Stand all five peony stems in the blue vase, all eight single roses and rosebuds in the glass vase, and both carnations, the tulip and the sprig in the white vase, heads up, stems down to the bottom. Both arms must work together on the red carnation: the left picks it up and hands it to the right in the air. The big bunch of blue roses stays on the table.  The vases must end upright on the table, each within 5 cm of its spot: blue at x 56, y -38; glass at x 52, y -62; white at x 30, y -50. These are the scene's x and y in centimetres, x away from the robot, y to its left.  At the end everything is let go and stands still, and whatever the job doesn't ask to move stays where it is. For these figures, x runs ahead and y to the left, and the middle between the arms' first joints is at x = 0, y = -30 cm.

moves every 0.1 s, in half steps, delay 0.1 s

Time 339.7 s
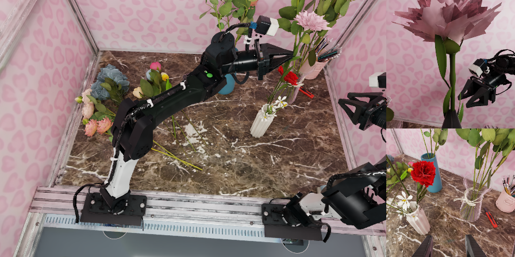C563 R611643348454541578587503549037 L569614363598481498496488401000

L484558499490502495500
L486560495493502492500
L486552495497502492500
L488554495499500490500
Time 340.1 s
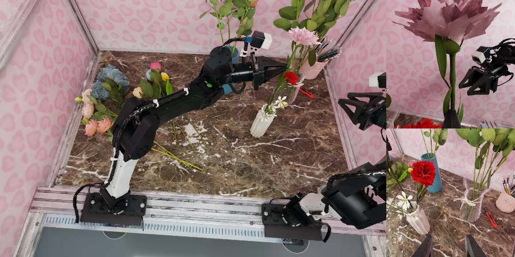C563 R611643348454541578587503549037 L568626362598481498495483402000

L490568497499500492500
L494588500498500494500
L496600506496500496500
L496576506
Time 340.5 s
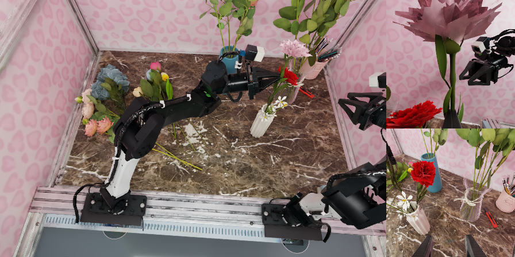C563 R611643348454541578587503549037 L567636362597478498494484401000

L496568502496500496500
L494558500496500494500
L494560500496500496500
L496564502494500498500
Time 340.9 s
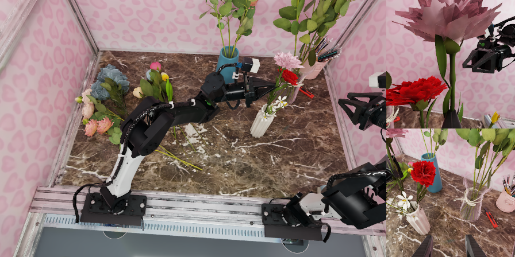C563 R611644348454541578587503549037 L567647362597476498494484401000

L496558500494500500500
L496548500
L496542500
L496538500
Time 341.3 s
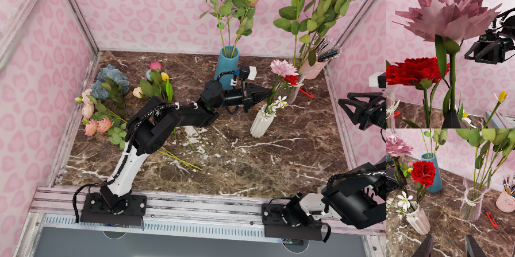C563 R611644348454541578587504549037 L567653362597475498494484401000

L496536500492500501500
L496536500492500503500
L498536500492500503500
L498540500492500503500
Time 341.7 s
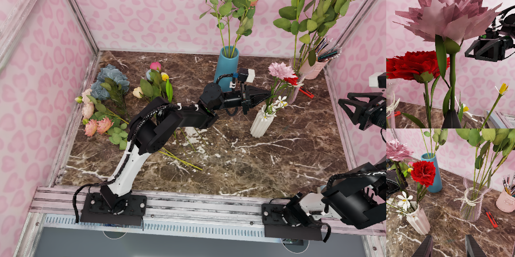C563 R611644348454541578587504549037 L567655362596474498494485401000

L500540500492500503500
L500538500492500505500
L500530500492500505500
L498524500492500505500
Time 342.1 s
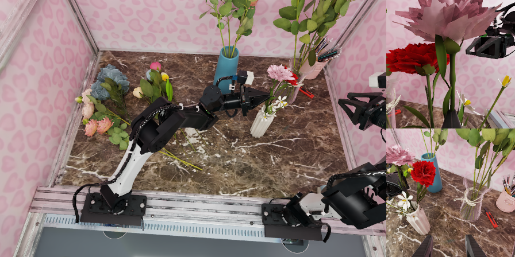C563 R611644348454541578587504549037 L567658362596473498494485401000

L498522500492500505500
L500524500492500505500
L500524500492500505500
L500520500492500505500
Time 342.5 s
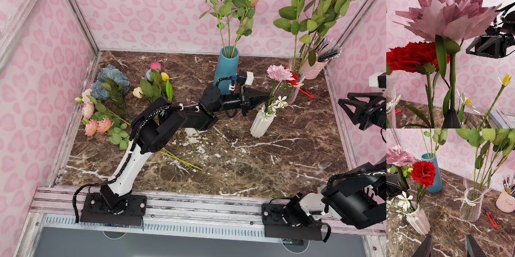C563 R611644348454541578587503549037 L567658362596473499494484401000

L500514500494500502500
L500508500
L502504498
L500502498
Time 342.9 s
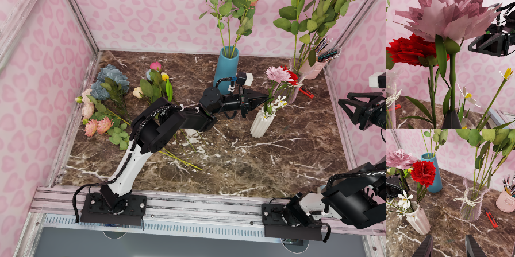C563 R611644348454541578587503549037 L566660362597475500495481402000

hold
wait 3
L502500506498500502500
L503500514494500502500
L503500514494500502522
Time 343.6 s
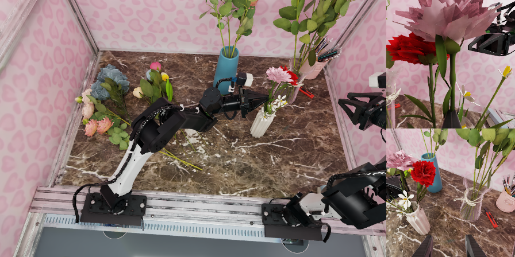C563 R611644348454541578587503549037 L567661362597475500495480402000

L503498512496500502522
L503496512498500502515
L503494510
L503494510
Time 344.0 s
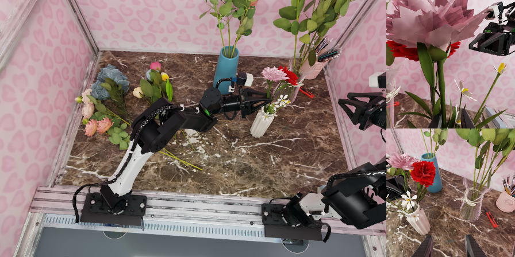C563 R611644348454541578587503549037 L567662362597476500494479402021

L503492510
L489490509
L472492504
L446488502
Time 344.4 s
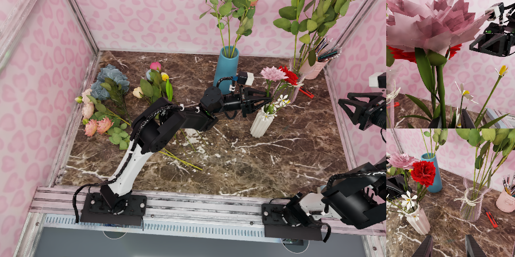C563 R611644348454541578587503549037 L567661363597476500494478403021

L420482504502500498500
L408456501508500493500
L413428495515502487500
L429422486517502487500
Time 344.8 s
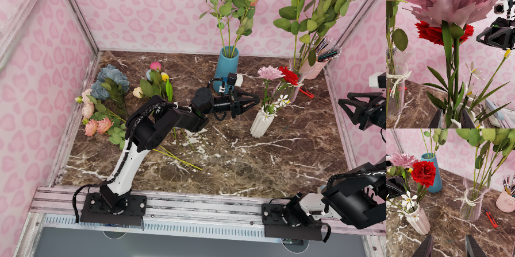C563 R611644348454541578587503549037 L558667365598481503497473404021

L440434481515504487500
L448448482513504491500
L453456486511504493500
L457458489510502493500
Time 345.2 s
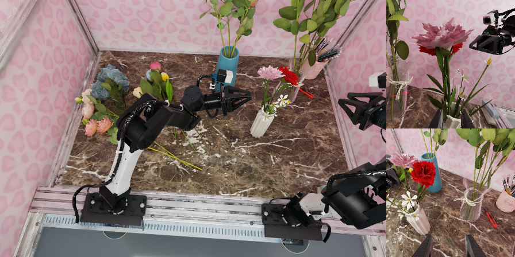C563 R611644348454541578587503549037 L550662365598478501496476403021

L461456487509502491500
L471456486509502491500
L471458486511500493500
L469458488511500493500
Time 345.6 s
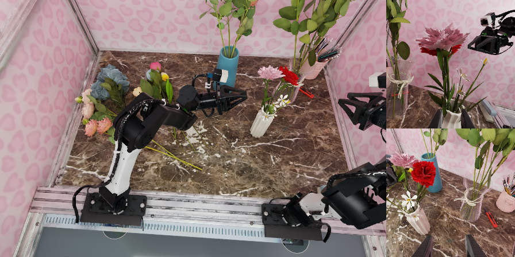C563 R611644348454541578587503549037 L547661365597478500495476403021

L465458489511500493500
L467458491511500493500
L473460490510500493500
L479462488510500493500
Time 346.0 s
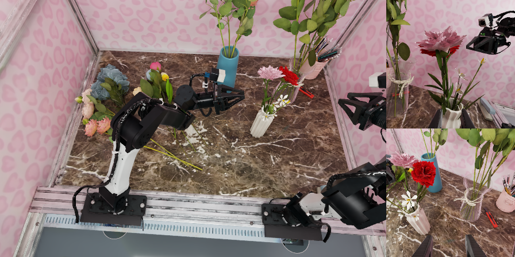C563 R611644348454541578587503549037 L545661365597478500494477403021

L481464487508500493500
L483464487508500493500
L483464489508500493500
L485466491510500493500
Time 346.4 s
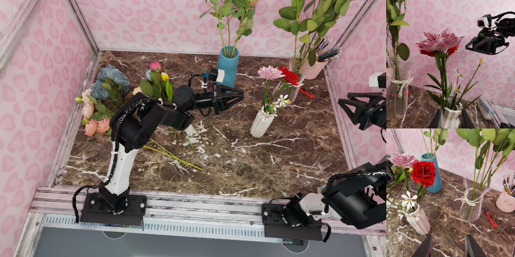C563 R611644348454541578587503549037 L544659364597476499494478403021

L490478495506500496500
L496496498
L500506500
L502508502
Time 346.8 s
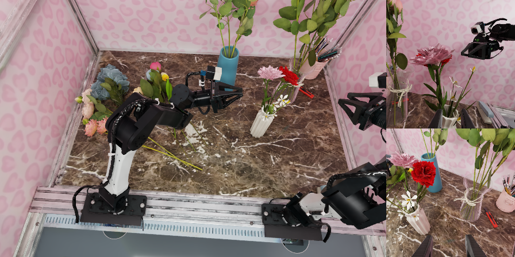C563 R611644348454541578587503549037 L542655363597474498493482402021

L502506502
L502506502
L502506502
L502506502
L502506502
L502506502
L502506502
L502506502
L502504502
L502504502
L502504502
L502504502
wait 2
L490506507494494506500
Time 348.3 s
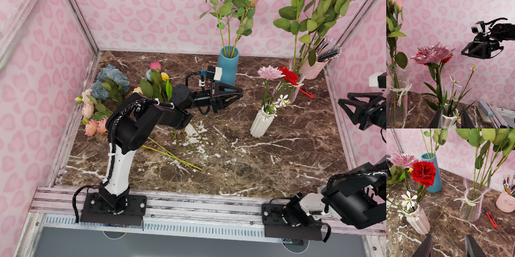C563 R611644348454541578587503549037 L542655363597474498493481402021

L483510511489490513500
L465516519482482521500
L450504526480476526500
L442498531478472528500
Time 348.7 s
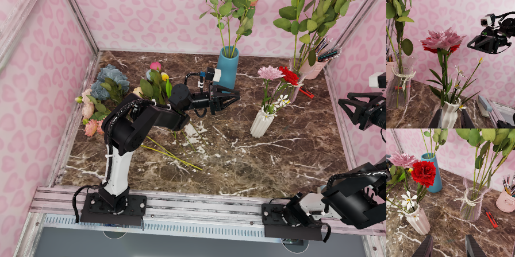C563 R611644348454541578587503549037 L539660365599485505501470405021

L443506535476470532500
L445522534471470534500
L446536532469470539500
L444542530467472541500
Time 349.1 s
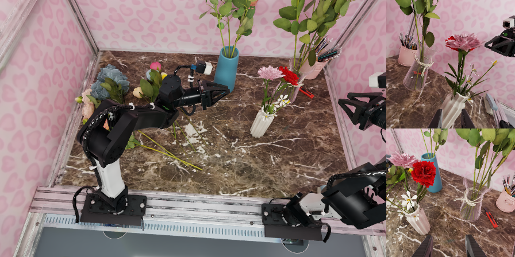C563 R611644348454541578587503549037 L531659370598499519516461410021

L442542529467472541500
L440540529467472541500
L440530529469472539500
L440520531471472538500
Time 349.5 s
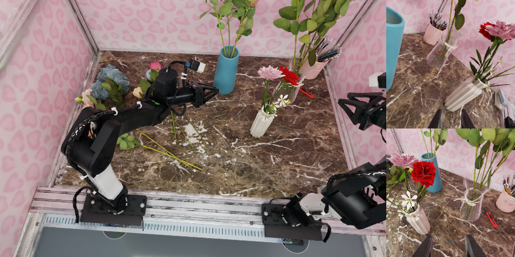C563 R611644348454541578587503549037 L522667375591526531541449424021

L440514529473474538500
L438514527473474538500
L436516523473474538500
L433518519471474538500
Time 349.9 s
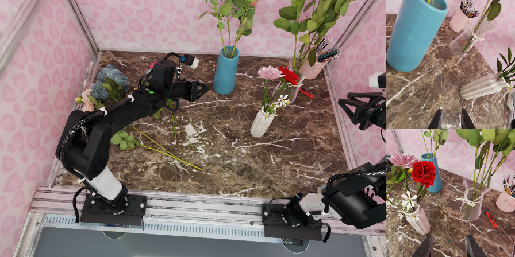C563 R611644348454541578587503549037 L514671380582545537557447438021

L433518519471474538500
L433520521471474538500
L433528521469474541500
L433540521465474541500
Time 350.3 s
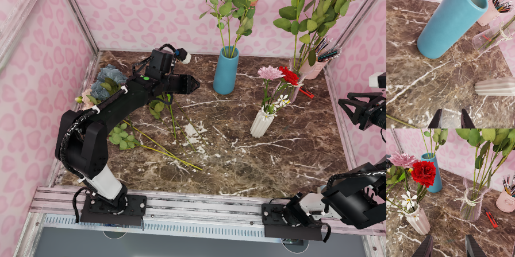C563 R611644348454541578587503549037 L505671384567562539573450454021

L431546517463474543500
L429544516463474543500
L429540516463474541500
L427536514463472541500
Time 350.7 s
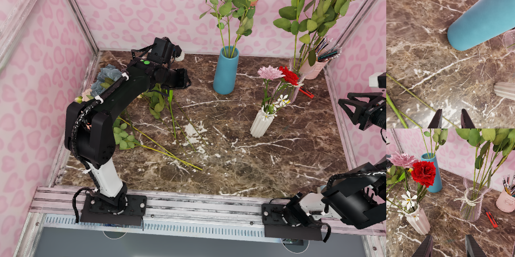C563 R611644348454541578587503549037 L497676389549580535587459471021

L427536512461472541500
L427536510461470541500
L424536508461470541500
L424538504459470541500
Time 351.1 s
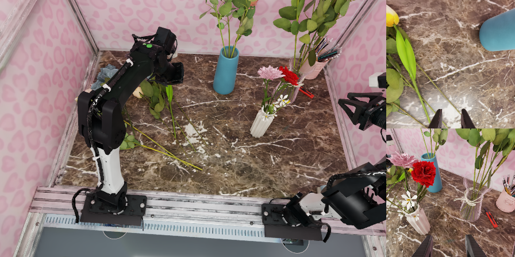C563 R611644348454541578587503549037 L487680394527593525596474491021

L422538502459470541500
L426552506459472539500
L432566505461474539500
L446562496466480531500
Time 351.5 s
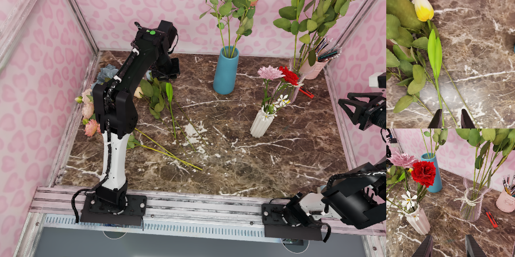C563 R611644348454541578587503549037 L479686400509599513599490507021

L461562493474486524500
L475552492483492515500
L484544501491496511500
L490540507494496506500
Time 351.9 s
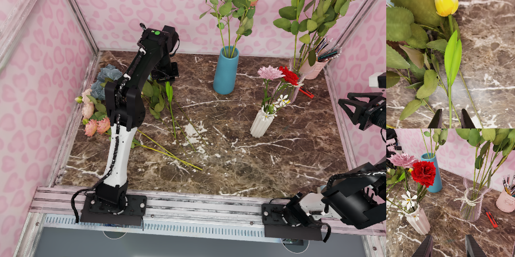C563 R611644348454541578587503549037 L476695401501600505599499512021

L491544509494496506500
L490540507494498506500
L490536507494498506500
L492532505496498504500
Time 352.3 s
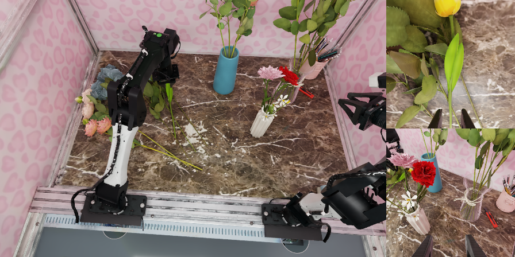C563 R611644348454541578587503549037 L476698402500600503599500513021

L492530507
L493528509
L492530507
L492532505496498504500
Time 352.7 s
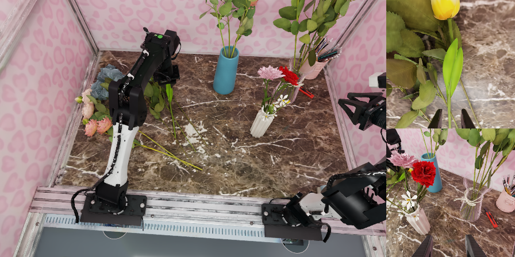C563 R611644348454541578587503549037 L476701403500600504599499513021

L492530501494498504500
L490526499494498506500
L490522497494498504500
L490518497494498504500
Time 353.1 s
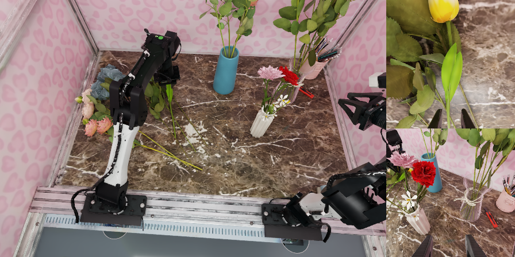C563 R611644348454541578587503549037 L477702404500600504599500513021

L490516497496498504500
L490516497494498504500
L492514497496498504500
L494510498
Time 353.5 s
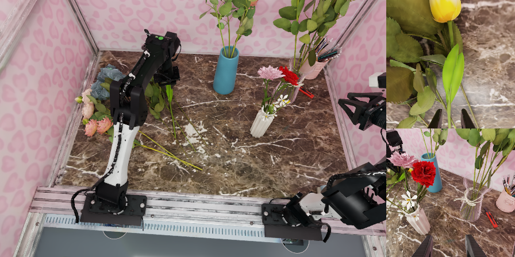C563 R611644348454541578587503549037 L476704404499600502599501513021

hold
hold
hold
hold
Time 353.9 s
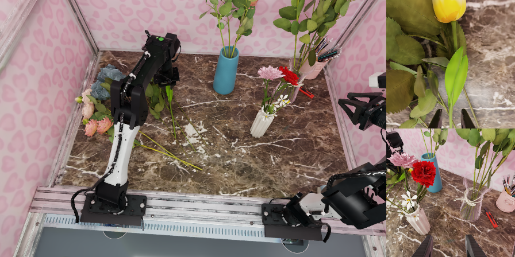C563 R611644348454541578587503549037 L475705404498600502599502514021

L500510498
L500522498
L500536498
L502534502504502500500
L505524508508502497500
L505506512510502497500
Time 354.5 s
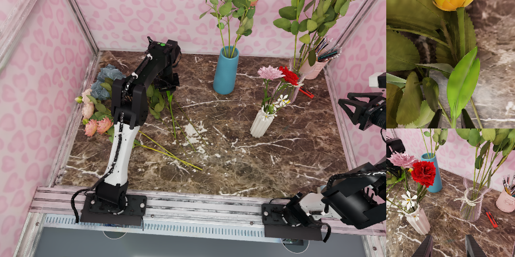C563 R611644348454541578587503549037 L474714401496600498599504514021

L507494513512502495500
L507490515512502495500
L505494510510502497500
L505492510510502497500
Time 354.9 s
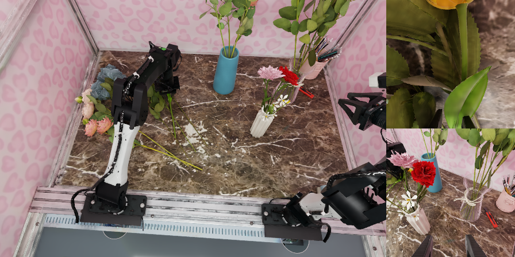C563 R611644348454541578587503549037 L475717402497600499599504514021

L505488508508502497500
L505486508508502497500
L505486508508502497500
L504486506508502497500
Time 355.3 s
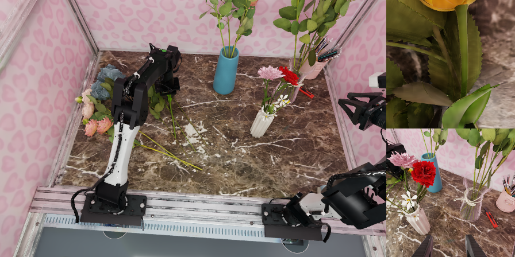C563 R611644348454541578587503549037 L475719403497600500599503514021

L502486504506502498500
L502482506506502498500
L502482504506502498500
L504482504506502498500
L502482504506502498500
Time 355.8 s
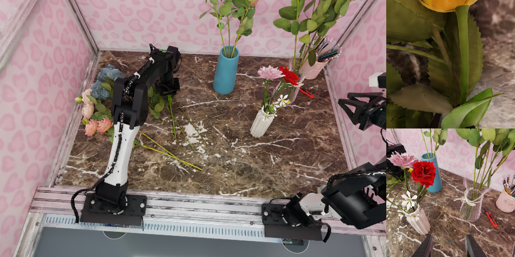C563 R611644348454541578587503549037 L475719403497600500599503514021

L502482504506502498500
L502482504
L502482504
L502484504
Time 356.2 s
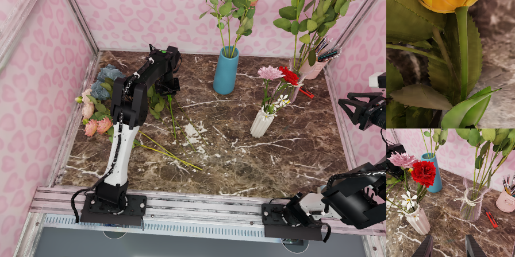C563 R611644348454541578587503549037 L475719403497600502599502514021

L502488502
L502496500
hold
L502502498498500500479
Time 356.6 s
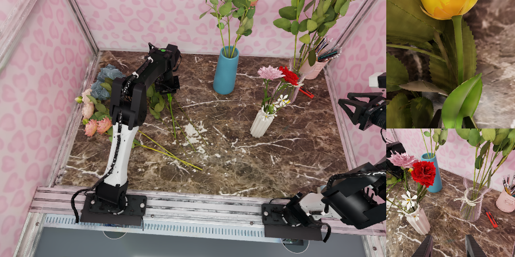C563 R611644348454541578587503549037 L475717403498600503599502513021

L500502498498500500479
L500502498498500500493
hold
hold
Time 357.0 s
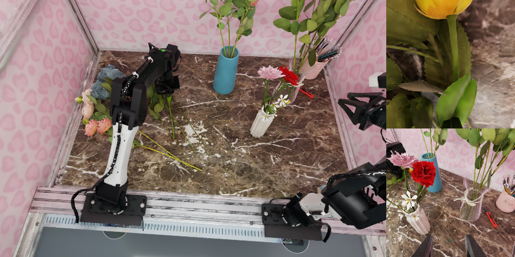C563 R611644348454541578587503549037 L475717403498600503599502513001

hold
L500490498502502500500
L500476498506504502500
L500454494512506501500
L497434492518508503500
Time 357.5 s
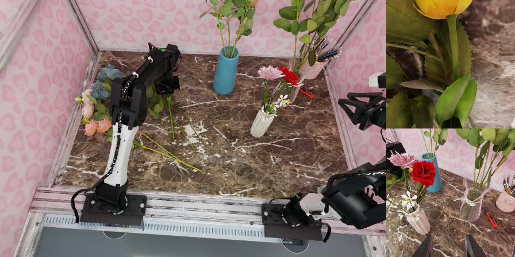C563 R611644348454541578587503549037 L475716403498600503599502512001

L500412494524512502500
L502402500530516502500
L506398502536522501500
L512396499538528503500
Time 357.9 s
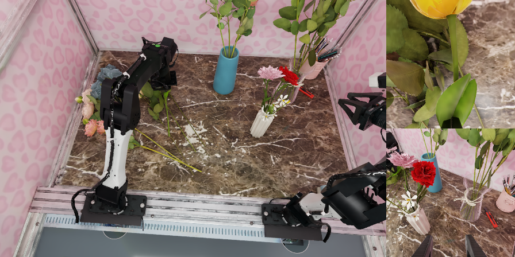C563 R611644348454541578587503549037 L473700401498599515600501507001

L520392498540532503500
L522390504542534501500
L520398504540532501500
L517406507536530501500
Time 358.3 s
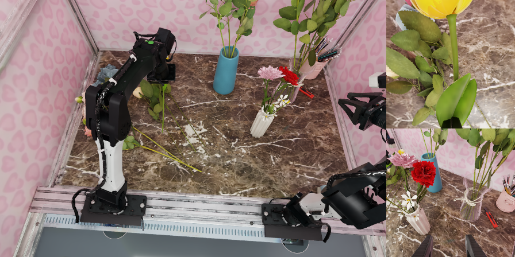C563 R611644348454541578587503549037 L475684399502595531600500494001

L517428507530524502500
L517448509524520502500
L515474509516514503500
L513490509510508501500
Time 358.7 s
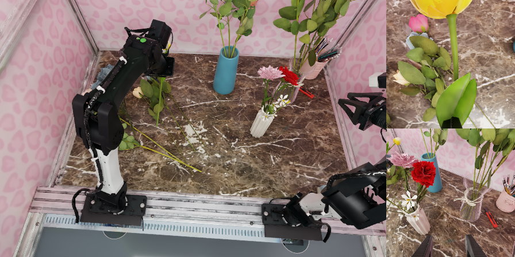C563 R611644348454541578587503549037 L476672399506590543598502482001

L511498509508506501500
L511498509508504499500
L513498509508502499500
L513498509508502499500
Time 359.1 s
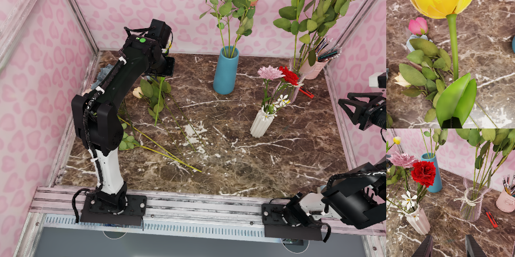C563 R611644348454541578587503549037 L476672399506590543598502480001

L511496507508502499500
L507494508506500500500
L502494504
L500494504
